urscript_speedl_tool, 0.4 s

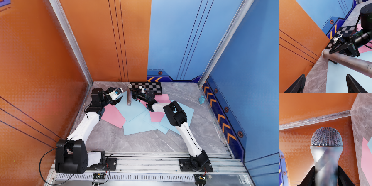R -76 726 654, -88 -14 45, -21 97 -11, 36. L -147 617 539, 54 28 80, 56 58 -58, 68. Camera 873, 0 76 65, 100 0 0

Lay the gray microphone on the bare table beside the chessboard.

speedl(in_tool([-0.002, 0.002, 0.004, 0.00, -0.01, 0.02]), a=5) # right
rq_move(255) # right
speedl(in_tool([0.001, -0.003, -0.003, 0.00, -0.01, -0.02]), a=5) # left
rq_move(68) # left
